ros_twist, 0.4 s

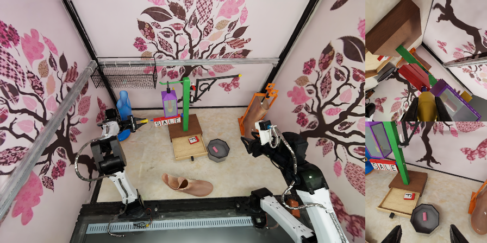R 217 -227 361, 85 35 -39, 38 -93 0, 54. L 452 296 210, 46 -84 -29, 70 14 70, 21. Camera -137 84 911, 64 -3 -77, -4 -100 0

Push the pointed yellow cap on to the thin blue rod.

right_twist: {linear: {x: 0.000, y: 0.000, z: 0.000}, angular: {x: 0.00, y: 0.00, z: 0.00}}
right_gripper: {position: 0.054}
left_twist: {linear: {x: -0.004, y: -0.008, z: 0.000}, angular: {x: 0.00, y: -0.01, z: 0.00}}
left_gripper: {position: 0.000}
